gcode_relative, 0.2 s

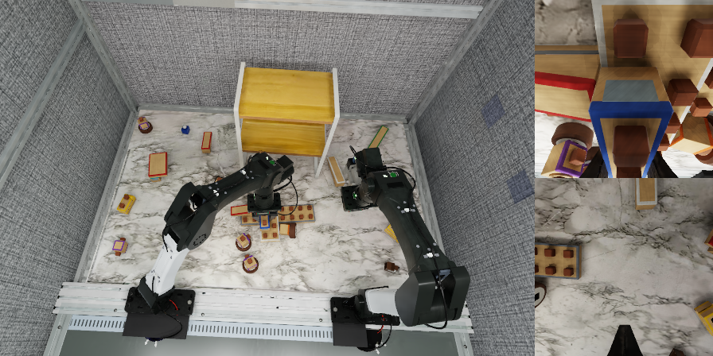R 289 -253 159, 24 4 -97, 18 -98 0, 0. L 259 7 63, -26 -4 -97, 12 -99 1, 31. Camera -91 0 981, 48 0 -88, 4 -100 2

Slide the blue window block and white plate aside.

T2 G91 G1 X1.0 Y0.8 Z10.5 A-0.7 B-0.5 C0.1 S0.0
